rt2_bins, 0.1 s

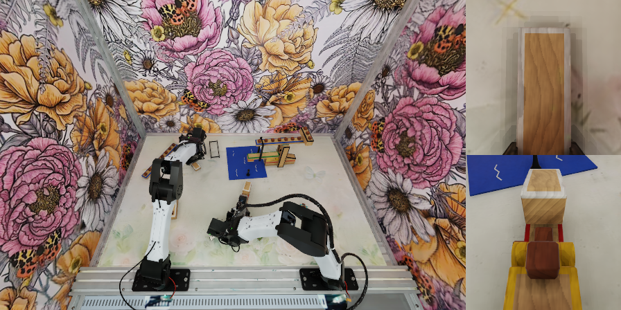R 265 4 25, 85 -21 -49, -24 -97 0, 31. L 556 270 15, 38 31 -87, 62 -79 -1, 31. Camera -124 54 866, 64 -1 -77, -1 -100 1

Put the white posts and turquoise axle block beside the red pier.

0 128 129 130 128 129 128 255 128 128 130 128 128 128 255
